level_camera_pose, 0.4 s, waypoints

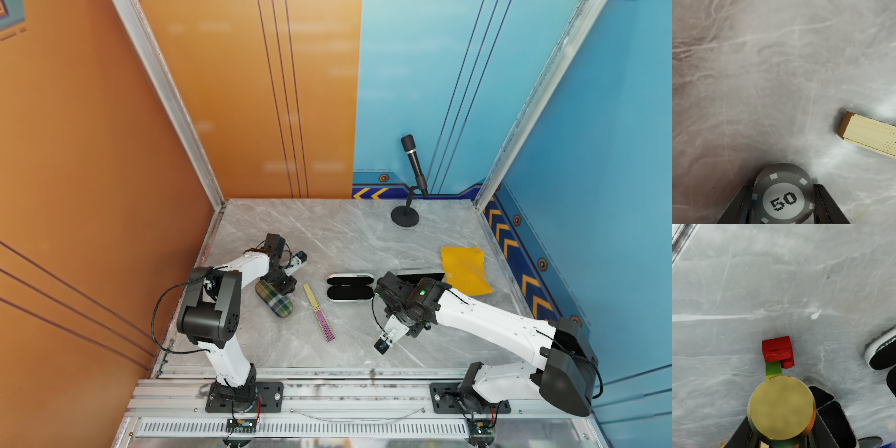R 183 779 310, 3 97 24, -73 -15 67, 27. L -172 866 466, 18 97 18, 70 0 -71, 38. Camera 880, 0 76 65, 100 0 0
R546695328503597524427485567027 L457716366518597518570500429038

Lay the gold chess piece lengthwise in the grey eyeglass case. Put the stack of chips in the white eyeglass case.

R562696350513595527486475596021 L457716366518597518570500429031
